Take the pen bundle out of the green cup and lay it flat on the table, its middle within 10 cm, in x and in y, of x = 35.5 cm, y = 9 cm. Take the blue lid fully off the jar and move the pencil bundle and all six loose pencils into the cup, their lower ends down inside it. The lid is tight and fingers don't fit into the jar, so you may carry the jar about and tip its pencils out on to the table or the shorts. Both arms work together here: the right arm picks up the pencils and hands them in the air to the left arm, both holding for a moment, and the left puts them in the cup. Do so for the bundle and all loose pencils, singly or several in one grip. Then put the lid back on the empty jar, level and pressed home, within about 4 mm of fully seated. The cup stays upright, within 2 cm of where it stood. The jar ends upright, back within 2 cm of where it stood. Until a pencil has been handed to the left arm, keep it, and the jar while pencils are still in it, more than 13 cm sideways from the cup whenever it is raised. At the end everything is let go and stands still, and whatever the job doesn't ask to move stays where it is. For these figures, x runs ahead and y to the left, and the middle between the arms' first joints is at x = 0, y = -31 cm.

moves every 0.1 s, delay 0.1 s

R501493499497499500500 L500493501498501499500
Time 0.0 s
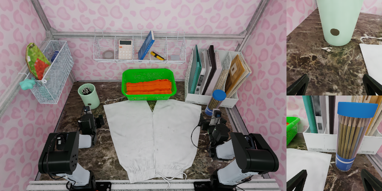C550 R593692381514517598599497486094 L415705383474548583595499531093

R502486499494497500500 L499486502496502499500
R504466498487493501500 L497464506491504498500
R507455497479489502500 L495442512488505497500
R506456494468485502500 L495431514483507495500
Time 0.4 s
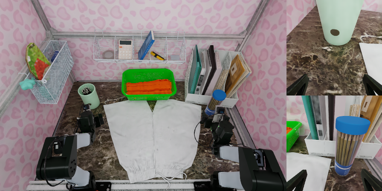C550 R596675382512515598599497488094 L414695386476553581596499529093

R502473490456482503500 L497439509476509494500
R501490491447480504500 L497459508467509493490
R503487491445480504500 L498472510463509492490
R506490500446481504500 L496491520461508492480
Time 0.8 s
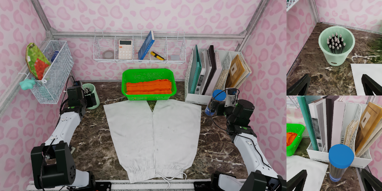C550 R601658387502541591600494500094 L411667398483564575597498523084

R508498507447482503500 L494502524462506492485
R506515508452485502500 L494510521467504493483
R503527503457488502500 L495512515472502494490
R498530489466491502500 L498511501478501495492
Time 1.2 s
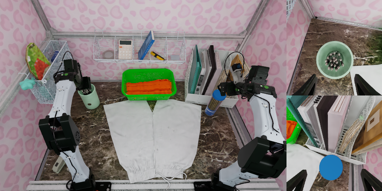C550 R607652399493572569599496515094 L407664414490582556598499520060

R498519486475494501500 L499507495483501497500
R496512483484496501500 L500507487487501497500
R496508484489497501500 L500506487491501498500
R497507487493498501500 L500507488493501498500
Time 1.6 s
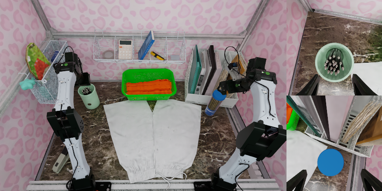C550 R607655397490583556598499519094 L407664415492588547598499520057

R498506492495498501500 L499505492495500499500
R498504495496499500500 L499503495497500499500
R497504496497499500500 L498502498
R498503496497499500500 L498502499
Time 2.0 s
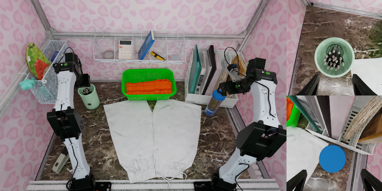C550 R607656396489584554598500520094 L408665413492589544598499519057

R499503496497499501500 L498502499
R499503496497499501500 L498502499
R498503496497499501500 L498502499
R498503497497499501500 L498502499
R498503497 L498502499
